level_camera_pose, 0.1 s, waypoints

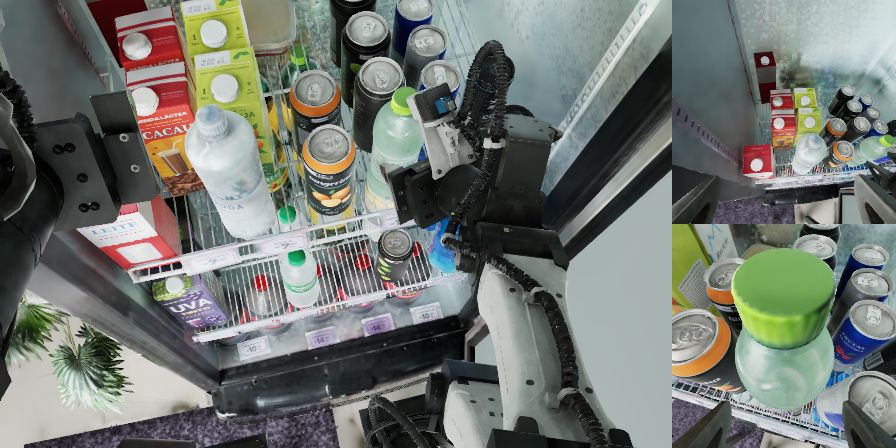R 96 668 345, -38 59 71, 89 2 46, 78. L -187 361 216, -9 54 84, 99 -5 14, 94. Camera 1210, 0 93 36, 100 0 0
R524667336462559571589502546078 L453590304491554584599495514094

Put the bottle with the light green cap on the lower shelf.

R523663342462554575589498546080 L453590304491554583599495514094
